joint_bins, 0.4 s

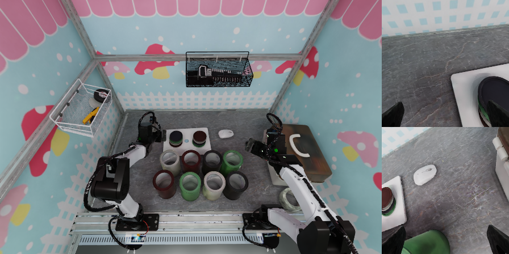R joints 1 61 47 -31 -4 24, 316 -289 171, 70 7 -71, -24 -91 -33, 99. L joints -6 95 52 11 0 1, 465 255 119, 84 -9 -54, -12 -99 -1, 100. Camera -115 47 878, 63 0 -78, -1 -100 0

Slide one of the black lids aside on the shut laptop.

128 128 128 128 128 128 253 110 148 170 77 137 137 255
